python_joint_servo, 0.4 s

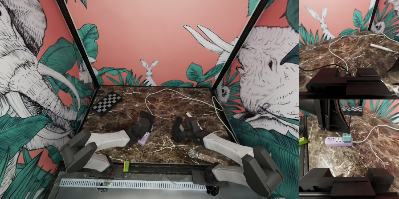R joints 33 73 31 -4 -24 -22, 223 -96 58, 31 69 -65, 91 -42 -2, 36. L joints -49 79 33 19 -23 -9, 288 64 101, 83 -37 -41, -42 -91 -3, 12. Camera -134 48 852, 65 4 -76, 7 -100 1
right.servo_j([0.569, 1.276, 0.541, -0.066, -0.427, -0.385])
right.gripper.move(0.036)
left.servo_j([-0.852, 1.372, 0.570, 0.335, -0.394, -0.156])
left.gripper.move(0.012)

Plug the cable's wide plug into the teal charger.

left.servo_j([-0.854, 1.384, 0.572, 0.410, -0.398, -0.157])
left.gripper.move(0.000)
